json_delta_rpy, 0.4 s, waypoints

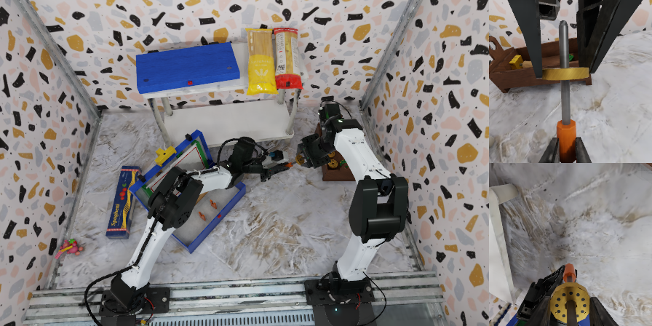R 398 -233 129, 23 35 -91, -87 -35 -35, 36. L 408 -186 70, 9 -96 -27, -98 -4 -19, 15. Camera -121 -12 949, 53 -3 -85, -5 -100 0

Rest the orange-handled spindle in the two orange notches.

{"right": {"position": {"x": -0.2, "y": 3.1, "z": -8.2}, "rotation": {"roll": 0.0, "pitch": 1.1, "yaw": -0.9}, "grip": 0.00}, "left": {"position": {"x": 0.1, "y": -1.0, "z": 2.0}, "rotation": {"roll": 0.0, "pitch": -0.2, "yaw": 0.1}, "grip": 0.00}}
